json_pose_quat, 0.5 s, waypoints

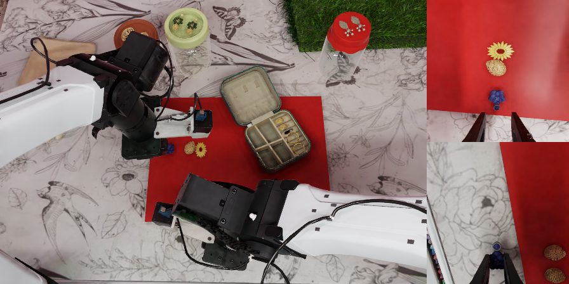R 117 40 34, 7 31 -95, 98 -19 1, 17. L 279 143 45, 6 -17 -98, -100 -5 -5, 29. Camera -1 4 720, 39 6 -92, 2 -100 -6
{"right": {"position": [0.117, 0.040, 0.034], "rotation": [0.099, -0.761, -0.628, -0.127], "gripper": 0.017}, "left": {"position": [0.279, 0.143, 0.045], "rotation": [0.042, 0.719, -0.689, 0.080], "gripper": 0.029}}

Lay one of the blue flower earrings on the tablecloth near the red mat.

{"right": {"position": [0.114, 0.046, 0.029], "rotation": [0.105, -0.757, -0.634, -0.122], "gripper": 0.015}, "left": {"position": [0.285, 0.134, 0.050], "rotation": [0.049, 0.713, -0.693, 0.094], "gripper": 0.030}}
